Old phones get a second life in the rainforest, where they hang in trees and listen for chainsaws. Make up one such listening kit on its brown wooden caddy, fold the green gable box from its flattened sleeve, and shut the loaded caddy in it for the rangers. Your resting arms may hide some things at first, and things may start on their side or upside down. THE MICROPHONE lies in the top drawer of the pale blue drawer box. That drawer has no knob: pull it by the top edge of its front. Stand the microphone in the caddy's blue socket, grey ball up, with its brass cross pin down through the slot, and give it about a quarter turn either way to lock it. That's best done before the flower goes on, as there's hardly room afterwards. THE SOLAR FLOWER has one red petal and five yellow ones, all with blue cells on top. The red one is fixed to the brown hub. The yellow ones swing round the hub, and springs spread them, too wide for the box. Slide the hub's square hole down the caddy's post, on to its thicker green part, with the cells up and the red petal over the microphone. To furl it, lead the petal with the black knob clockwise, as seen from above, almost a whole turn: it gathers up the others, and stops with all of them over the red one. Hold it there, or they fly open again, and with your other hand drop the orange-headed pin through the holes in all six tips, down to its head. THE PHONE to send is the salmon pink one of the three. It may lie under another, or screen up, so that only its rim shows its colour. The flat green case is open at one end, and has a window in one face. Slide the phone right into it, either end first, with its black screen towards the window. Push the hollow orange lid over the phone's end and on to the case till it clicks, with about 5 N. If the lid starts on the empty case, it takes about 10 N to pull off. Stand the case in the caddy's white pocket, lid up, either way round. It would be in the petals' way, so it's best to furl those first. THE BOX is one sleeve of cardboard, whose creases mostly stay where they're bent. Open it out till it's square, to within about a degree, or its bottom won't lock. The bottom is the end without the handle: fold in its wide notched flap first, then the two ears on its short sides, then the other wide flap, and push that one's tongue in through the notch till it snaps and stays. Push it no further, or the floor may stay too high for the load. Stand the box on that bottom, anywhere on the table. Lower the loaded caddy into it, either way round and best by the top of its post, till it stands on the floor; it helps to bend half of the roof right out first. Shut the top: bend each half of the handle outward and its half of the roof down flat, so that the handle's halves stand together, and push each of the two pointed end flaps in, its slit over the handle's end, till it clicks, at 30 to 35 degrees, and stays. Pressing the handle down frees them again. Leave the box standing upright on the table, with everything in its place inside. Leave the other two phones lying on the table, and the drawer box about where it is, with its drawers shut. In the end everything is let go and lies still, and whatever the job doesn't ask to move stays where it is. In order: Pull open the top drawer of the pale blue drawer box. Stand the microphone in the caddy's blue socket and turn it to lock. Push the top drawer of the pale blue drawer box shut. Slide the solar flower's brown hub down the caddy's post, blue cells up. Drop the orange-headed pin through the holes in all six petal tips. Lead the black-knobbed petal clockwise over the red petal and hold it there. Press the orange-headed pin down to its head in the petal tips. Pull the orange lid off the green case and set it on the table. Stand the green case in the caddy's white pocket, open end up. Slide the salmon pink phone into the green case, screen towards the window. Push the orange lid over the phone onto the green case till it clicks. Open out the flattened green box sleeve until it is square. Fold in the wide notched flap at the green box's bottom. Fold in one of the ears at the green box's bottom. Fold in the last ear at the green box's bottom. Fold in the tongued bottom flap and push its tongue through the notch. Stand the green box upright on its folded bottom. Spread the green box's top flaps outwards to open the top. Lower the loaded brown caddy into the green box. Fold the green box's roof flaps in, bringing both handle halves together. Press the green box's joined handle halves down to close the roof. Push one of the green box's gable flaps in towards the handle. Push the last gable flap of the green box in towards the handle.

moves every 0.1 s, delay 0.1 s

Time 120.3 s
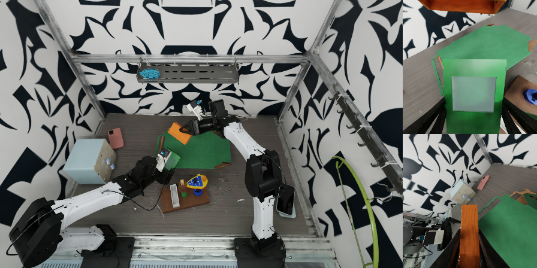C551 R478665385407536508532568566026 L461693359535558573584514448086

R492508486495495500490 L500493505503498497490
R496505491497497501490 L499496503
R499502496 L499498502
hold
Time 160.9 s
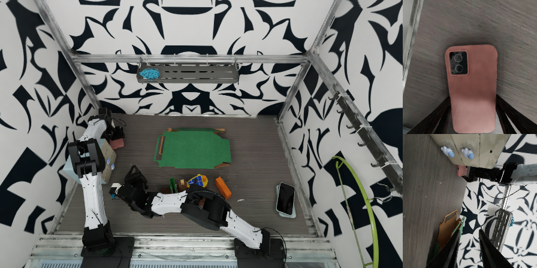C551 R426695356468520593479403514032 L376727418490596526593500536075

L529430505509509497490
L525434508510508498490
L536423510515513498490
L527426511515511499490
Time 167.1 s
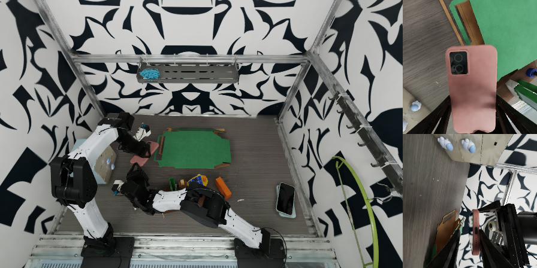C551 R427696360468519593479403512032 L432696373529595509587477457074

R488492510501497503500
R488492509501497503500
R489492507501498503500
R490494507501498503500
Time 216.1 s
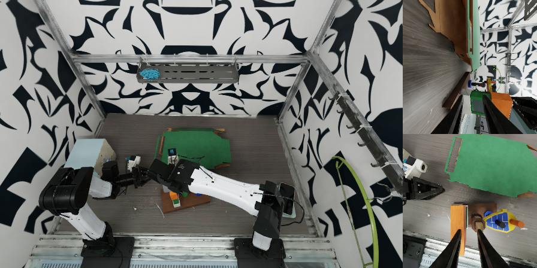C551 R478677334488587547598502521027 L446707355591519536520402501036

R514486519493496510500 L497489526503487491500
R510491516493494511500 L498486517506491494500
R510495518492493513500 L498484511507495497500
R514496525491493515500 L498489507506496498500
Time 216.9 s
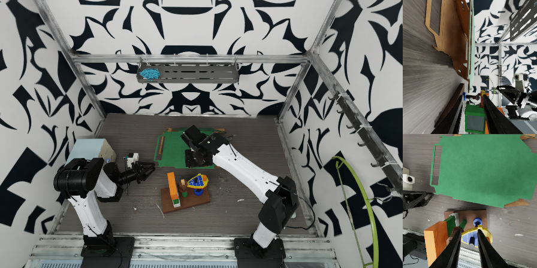C551 R494678352477592532597519515027 L445705363587510548510401504036

R509495520497494514500
R506497518497493515500
R507503518496492515500
R513507524494493516500
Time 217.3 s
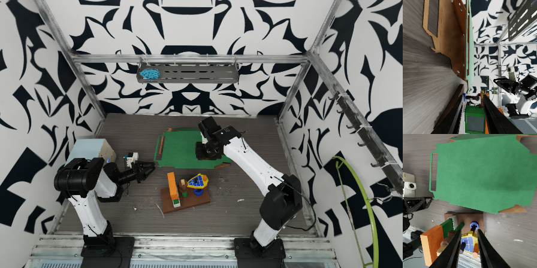C551 R501678360468591527595529513027 L445704363587509548510400502036

R510507520496494513500
R508507518496493514500
R508504518497492516500
R515506522496493518500
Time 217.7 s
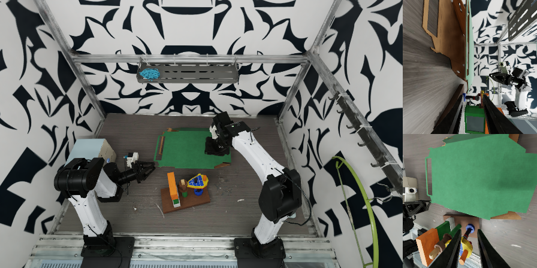C551 R509682367460589521592538510027 L445704363587509548510400502036

R512503520498495515500
R510501519499494516500
R510498519500494518500
R515499523500494520500
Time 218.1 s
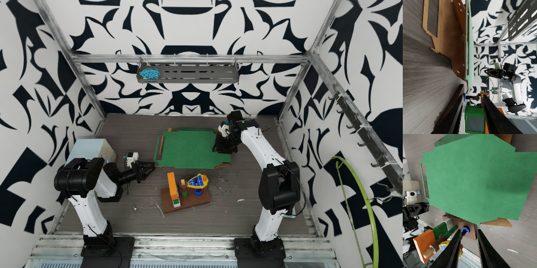C551 R518688373452586515588548507027 L445704363587509548510401501036

R513498518500496517500
R512500517500495517500
R513500516501495519500
R517503520501496521500
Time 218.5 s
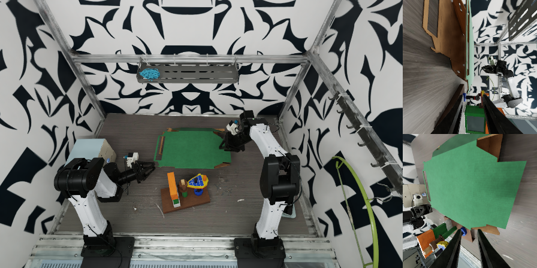C551 R526692379443581513582558503027 L445704363587510548510401502036

R513501515501497518500
R512503515501497518500
R510503516502496519500
R514508520502497521500
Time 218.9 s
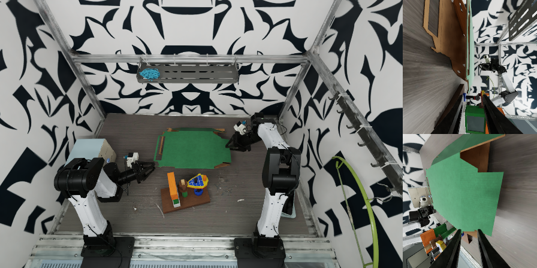C551 R534698384433574512574567501027 L445705363587510548510401502036

R511505514502498517500
R511509512501499517500
R507509512502498518500
R508514516503498519500
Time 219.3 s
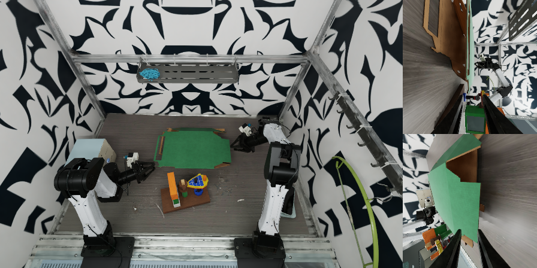C551 R541705389426566511567575498027 L445705363587510548510401502036

R505512511502499517500
R505509508502500516500
R501503507503500514500
R498501509504500514500
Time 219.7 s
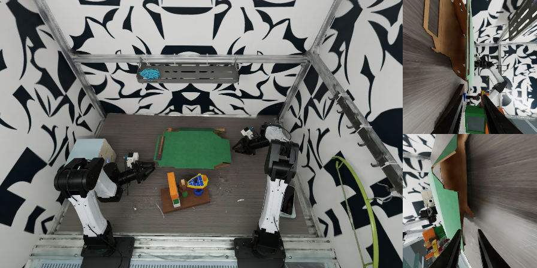C551 R545714392420559509559581496027 L445705363587510548510401502036

R498503507503500513500
R499501506502500512500
R499498506503500511500
R499496506503501510500
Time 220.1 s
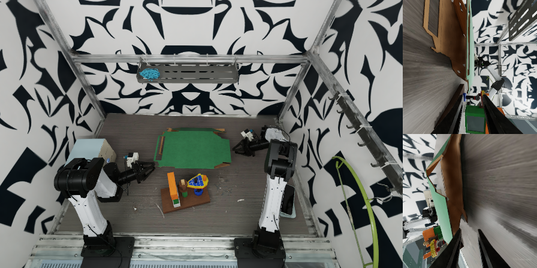C551 R546718393417555509555584497027 L445705363587510548510401502036

R499496505502501510500
R499497505502501510500
R499498505502501510500
R498495504502501509500
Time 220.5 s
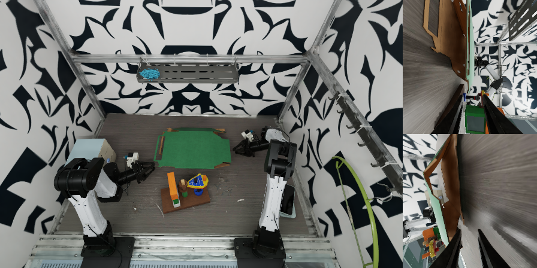C551 R546721394415552509552585497027 L445705363587510548510401502036

R497492503502501508500
R497489504503501508500
R497488504503501508500
R497488504503501508500
R497489503502501508500
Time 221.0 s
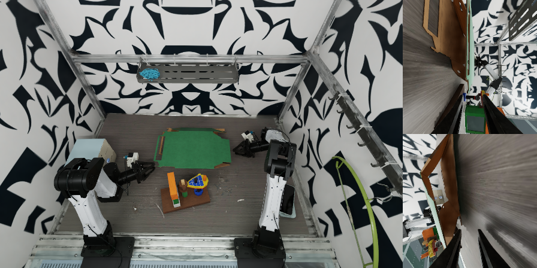C551 R546722394415551509551586497027 L445704363587510548510401502036

R497491503502501507500
R497494501501501505500
R498496500500501503500
R499498500
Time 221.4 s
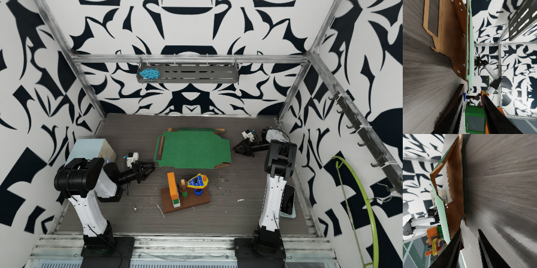C551 R546720395412546511547588498027 L445704363587510548510401502036

hold
hold
hold
hold
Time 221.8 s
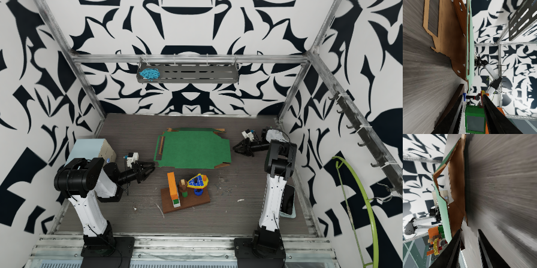C551 R546719395412545511545589498027 L445704363587510548510401502036

L511502506501499500500
L523503512502499501500
L530504519503498501500
L529501524504496501500
L524500526504494501500
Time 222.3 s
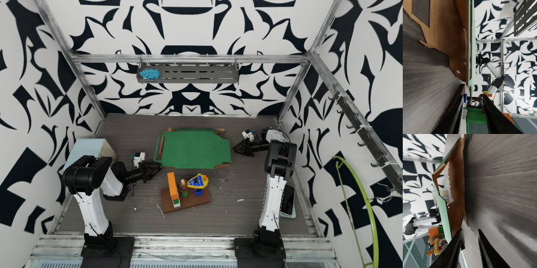C551 R546719395411545511545589498027 L453707364589511544511401501036

L521499526502494500500
R494499501 L514499521501494500500
R487498502 L507500517500494499500
R481496503502499499500 L500502511499495500463
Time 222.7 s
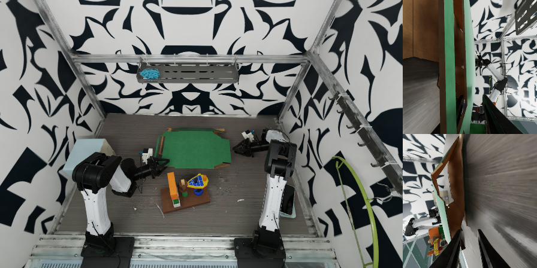C551 R546720394411545511545589496027 L462706369589509545512401497036

R478491506504499499500 L498502508498495500463
R479477507506498499500 L498500507499496499484
R483465508506499499500 L498499507500497499500
R489456508507499499500 L498498506501497500500
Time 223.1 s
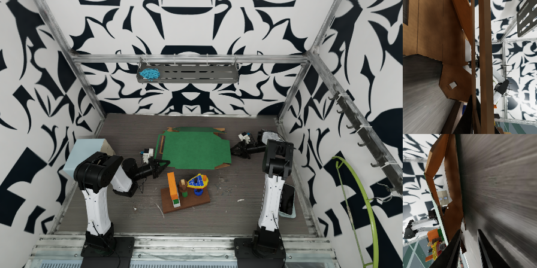C551 R541722394412546509545589493027 L462708370588511546512401500002

R491454507506500499500 L498497506501497499500
R488455505505499500500 L498497505
R485455503503499500500 L499497504
R482455502503498500500 L499497503
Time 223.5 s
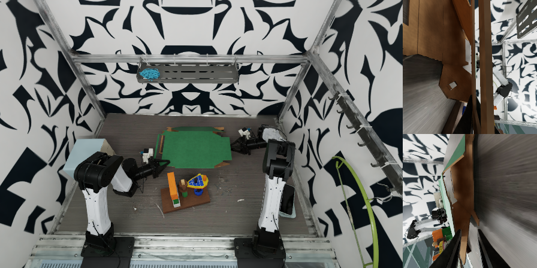C551 R540714395412546511546589495027 L462708371587510548512401500002

R480455502504498500500 L499498502
R479456503504498500500 L500498501
R479458502504499500500
R483466503504499500500 L500498500
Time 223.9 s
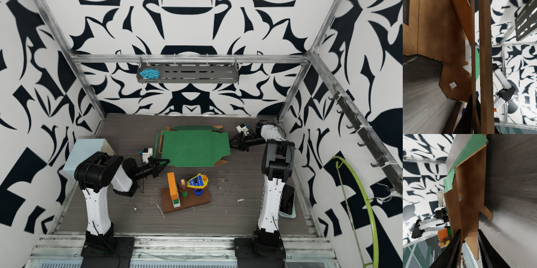C551 R536706395412546511546589495027 L461707372586510550512401500002

R488472502504499500500 L501498499
R504475503505499500500 L500498499
R518473503505499500500 L500498499
R529481501506499500500 L500498499
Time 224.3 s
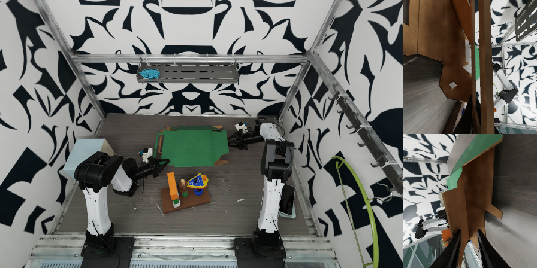C551 R534701395412546510546589494027 L461707372586510550512401500002

R537498497504499500500 L501499499
R531513492
R518529489499497501500
R506536488501496500500
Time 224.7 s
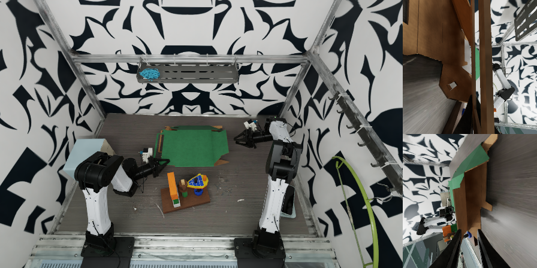C551 R545700395412546514546589496027 L461707372586510550511401500002

R500532489502496500500
R495534491503497499500
R493531496504497499500
R491529498505498499500
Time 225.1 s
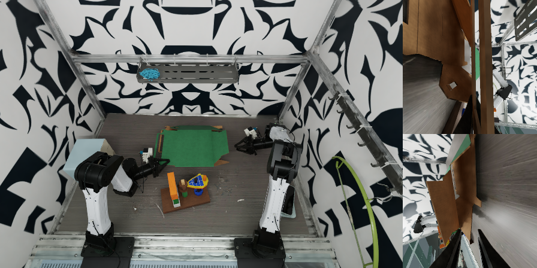C551 R546709390411545511545589494027 L461707372586510549511401500002

R492523501505498498500
R491519501504498499500
R489514503504498499500
R489512503503498499500
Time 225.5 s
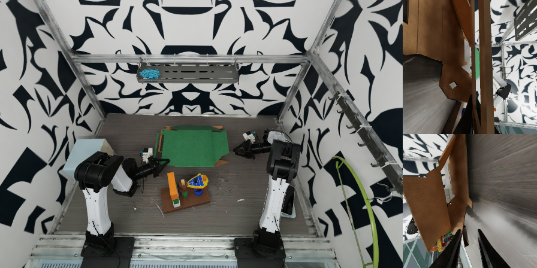C551 R545716389412545512545589496027 L461707372586510549511401499002

R488512502
R488510502
R488510501
R489510501
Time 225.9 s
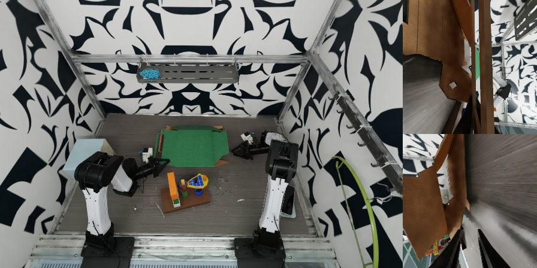C551 R543718390412546512546589497027 L461707372587509549511401499002

R490508501
R492506502
R494504502
R494503501
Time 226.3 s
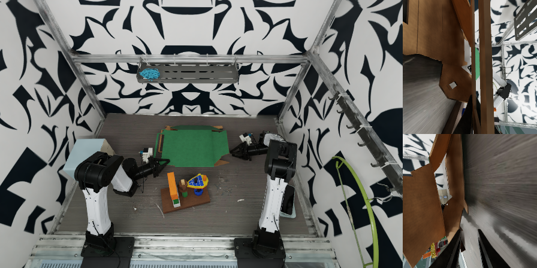C551 R542720390412546512546589498027 L461707372587509549511401499002

R494502501
R494502500
R495502500
R497502500
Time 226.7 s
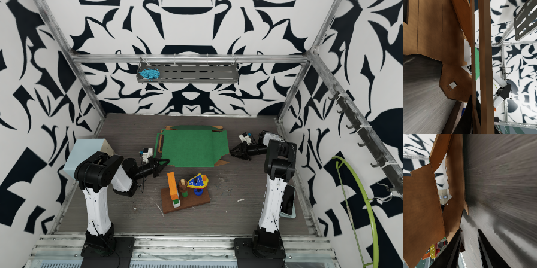C551 R541720390412546512546589498027 L461707372587509549511401499002

R499502500
R500502500
hold
hold
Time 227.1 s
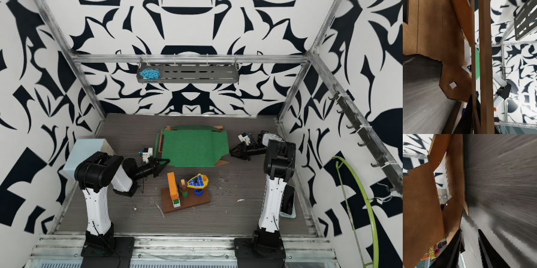C551 R540721390412546511546589499027 L461707372587509549511401499002

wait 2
R494501505
R488503510501498501500
R483505513501497502500
R480504515502497502500
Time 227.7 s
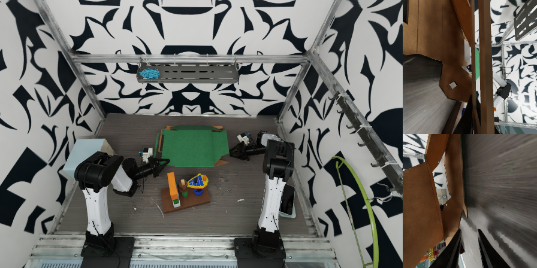C551 R538722391412546510546589499027 L461707372587509549511401499002

R481500511
R482496508
R483495507
R483496505
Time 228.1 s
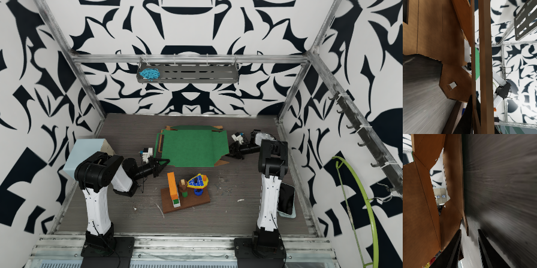C551 R532725393411545508545589500027 L461707372587509549511401499002

R488493504502501500484
R492491503502500498484
R496489504503500497481
R500488504503501497489
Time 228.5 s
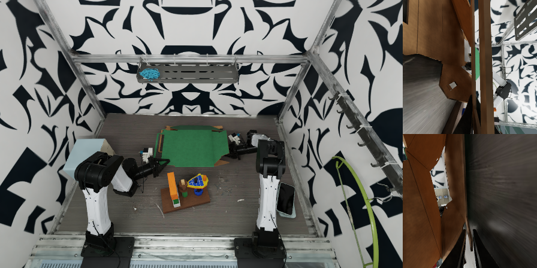C551 R527725393409542507542591499008 L461707372587510549511401499002

R503490505504501496500
R505496504503501494500
R505496504502501494500
R505496504502501494500
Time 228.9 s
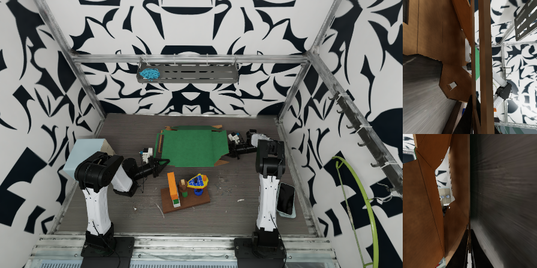C551 R527723393409540507540592500002 L461707372586510549511401500002

R505496504502501495499
R505496504502501496499
R503496499502502497499 L499495501501501500498
R501496495 L498492502501502500498
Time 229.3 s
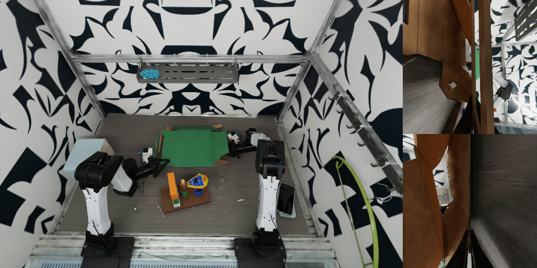C551 R526723393410544507544590500002 L461707372586510549512401500002

R500497490501504500499 L497487505500504499498
R499498488501504502499 L496483508500504498498
R497498483501505503499 L495478511500505498498
R496498481502505503499 L493475514501505497498
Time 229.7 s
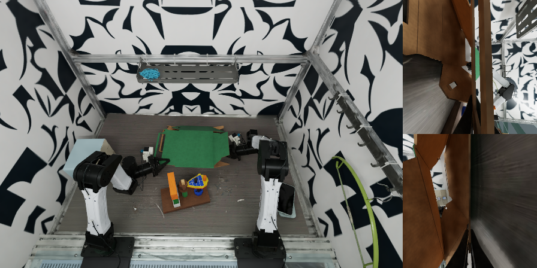C551 R527722390412546512547588498002 L462706372589510545511401499002

R496498478502505502499 L492474517501505497498
R495498477502505502499 L491475519500504496498
R493498476502504503499 L492477520500504496498
R492498475502504503499 L492478520500504496498
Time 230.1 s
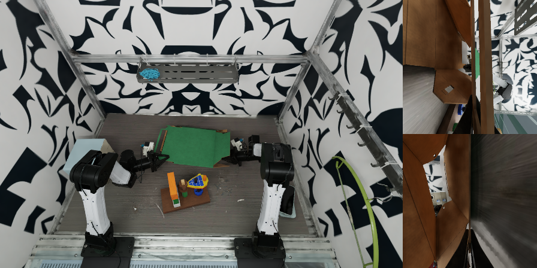C551 R528722383414547519547588494002 L461702375593507537508400499002

R491498476502504503499 L493481520500504497498
R491497478502503503499 L493485519500503497498
R492497486502502503499 L493490516
R492498488502501503499 L494493515501500498498
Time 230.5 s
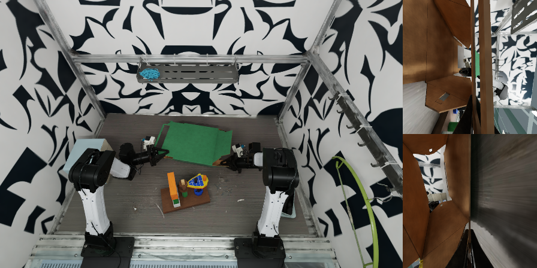C551 R527722375416547525547588490002 L461698379595505530505400499002

R491498488502500503499 L494494514501499498498
R492498487502499503499 L494494515500499498498
R491497489502498503499 L494493514
R491497489502497503499 L494493515500497499498
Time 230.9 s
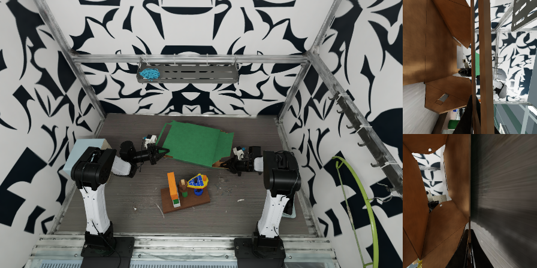C551 R526722373417548530546588488002 L461698380597503525504400499002

R490497487502497503499 L493494516501497499498
R490497487502497503499 L493495516500497499498
R490498487502497504499 L493496515500496499498
R490497488502496504499 L493496514500496499498
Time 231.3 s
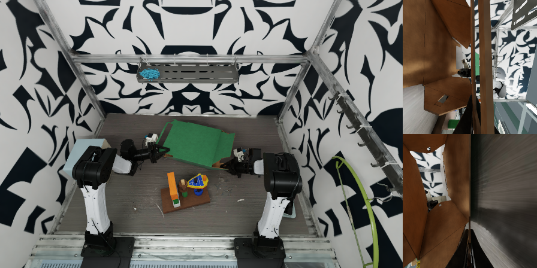C551 R526722371418548532546588487002 L462697381597503522503400498002

R490497490502495504499 L493496514500495499498
R491497491501494504499 L492496514500494499498
R490497492502494504499 L492495514500494499498
R490497492502494504499 L492495513500494499498
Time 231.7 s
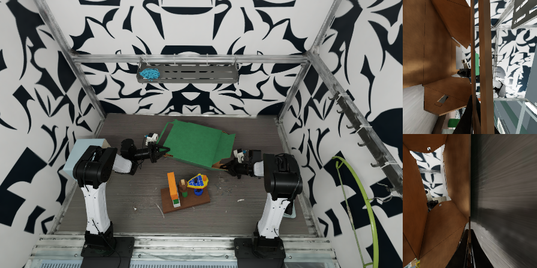C551 R526722370419548533546588486002 L462697381598502521503400499002

R490497492502494504499 L492496513500494499498
R491497492502494503499 L493496512500494499498
R492497493502494503499 L494497511500494500498
R494497494502495503499 L496498509500495500498
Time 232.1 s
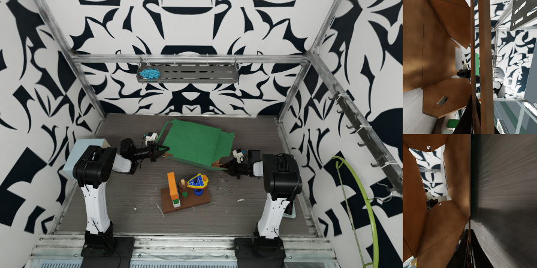C551 R525722370418547533546588487002 L461696383598502522502400499002

R496498495501496503499 L497499507500496500498
R497499496501497502499 L498500504
R498500497 L500500502
hold
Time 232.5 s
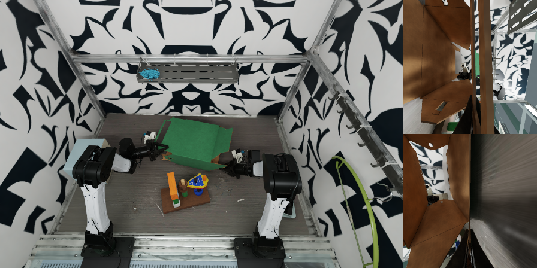C551 R524721368416545531545589490002 L460696385597501525502400498002

hold
hold
hold
hold
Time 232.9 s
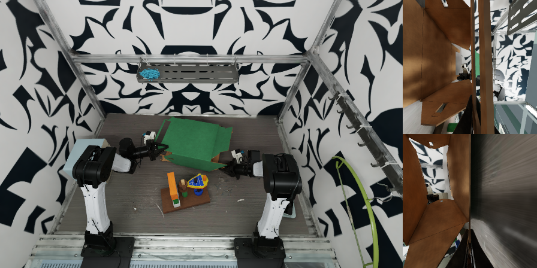C551 R524721368416545530544589490002 L460696385597501526502400498002

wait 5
R500499502
R500499502
R500499501 L501501499
R500499500 L501501500
R500499499 L501501501
R500499498 L501500502
R500499498 L501500502
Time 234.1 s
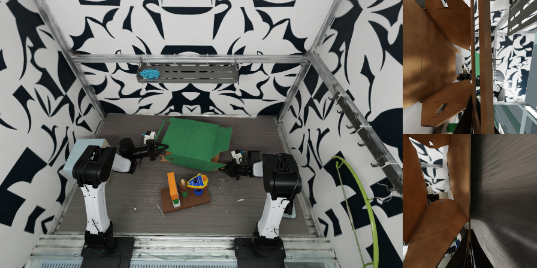C551 R524722368416545529544589490002 L460696385596501526502400498002

hold
R498495500501500500525
R497492501501500500525 L501499502
R497491501500501499518
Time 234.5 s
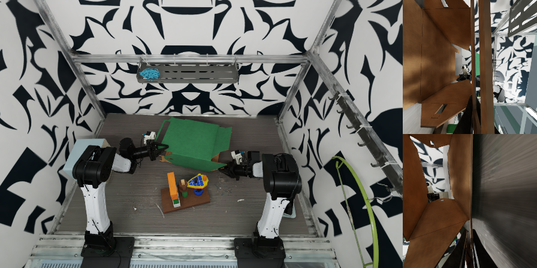C551 R523722367415544529543590490017 L460696386596502528502400499002

R500493502 L502499495501504500498
R503494503500503498500 L503500493501505500498
R504495504499503498500 L503500493501505500498
R505496504499503498500 L502500494501504500498
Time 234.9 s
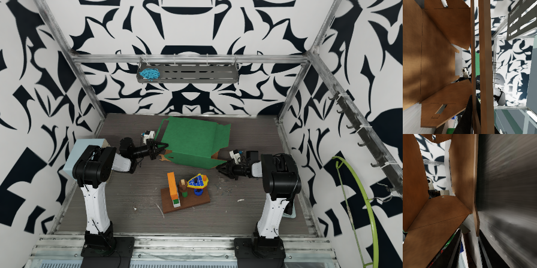C551 R521721366414543527543590492026 L459696388595502531502400499002

R505496503499504498500 L502500494501504500498
R505496504499504498500 L501500495501503500498
R504497504500503498500 L502500495501503500498
R504499504 L501501496
